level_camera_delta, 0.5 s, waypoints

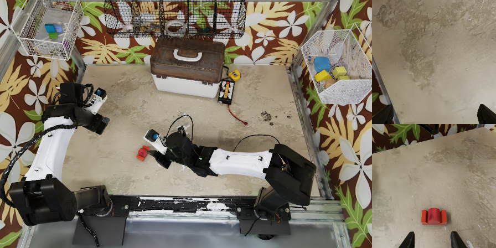R -138 771 326, -78 48 39, 44 0 90, 39. L -367 748 439, -4 90 44, 87 25 -42, 85. Camera 925, -2 87 48, 100 2 0

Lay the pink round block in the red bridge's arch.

R500500500500500500499 L499499500500501500501
